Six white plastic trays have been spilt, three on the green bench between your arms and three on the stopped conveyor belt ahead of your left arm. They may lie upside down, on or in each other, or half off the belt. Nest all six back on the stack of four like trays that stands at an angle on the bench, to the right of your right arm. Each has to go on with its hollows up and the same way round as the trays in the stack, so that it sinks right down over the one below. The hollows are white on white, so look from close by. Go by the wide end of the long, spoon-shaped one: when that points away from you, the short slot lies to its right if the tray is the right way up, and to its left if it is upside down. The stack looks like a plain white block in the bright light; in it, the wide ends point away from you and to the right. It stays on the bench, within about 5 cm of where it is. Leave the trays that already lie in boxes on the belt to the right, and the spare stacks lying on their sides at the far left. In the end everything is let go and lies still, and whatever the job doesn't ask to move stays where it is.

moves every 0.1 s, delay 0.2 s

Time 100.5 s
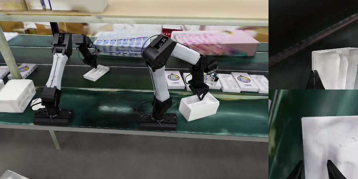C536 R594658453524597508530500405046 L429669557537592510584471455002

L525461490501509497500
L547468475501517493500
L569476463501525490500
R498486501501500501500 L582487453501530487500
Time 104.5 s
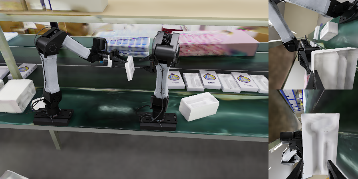C536 R511627494407522531516596478046 L495618488593507464486598483002

L501504501
L501503501
hold
hold
hold
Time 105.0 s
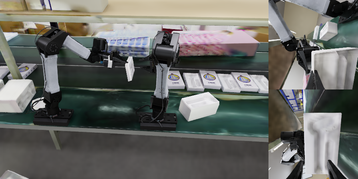C536 R511627494407522531516596478046 L495619489593507464485597482002

hold
R496499505
R492499510
R485499514501500500500
R482499517
R488499516
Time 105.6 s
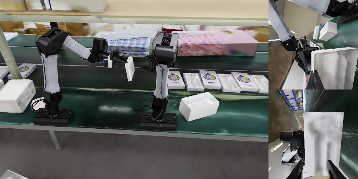C536 R508627495407522529516596478046 L495619489593507464485597482002

R490498517502503500500
R491499517502503500500
R491500512502503500500
R493497512503503499500
